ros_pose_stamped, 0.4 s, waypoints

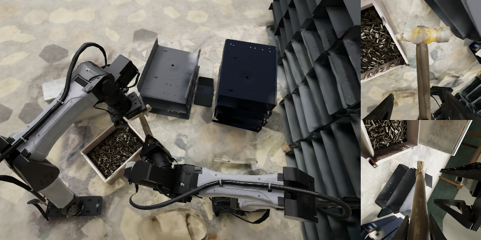R 191 5 218, 83 33 -44, 28 45 85, 25. L 265 56 225, -5 -29 -96, 43 -87 24, 69. Camera -27 -81 875, 40 -2 -91, -2 -100 1
right_pose: {position: {x: 0.1911, y: 0.0052, z: 0.2184}, orientation: {x: 0.359, y: 0.770, z: 0.385, w: 0.361}}
right_gripper: {position: 0.0245}
left_pose: {position: {x: 0.2648, y: 0.0562, z: 0.2254}, orientation: {x: 0.965, y: 0.216, z: -0.057, w: 0.137}}
left_gripper: {position: 0.0690}

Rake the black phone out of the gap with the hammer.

right_pose: {position: {x: 0.1978, y: -0.0186, z: 0.2479}, orientation: {x: 0.436, y: 0.723, z: 0.401, w: 0.355}}
right_gripper: {position: 0.0000}
left_pose: {position: {x: 0.2583, y: 0.0910, z: 0.2300}, orientation: {x: 0.991, y: 0.104, z: 0.029, w: 0.083}}
left_gripper: {position: 0.0807}
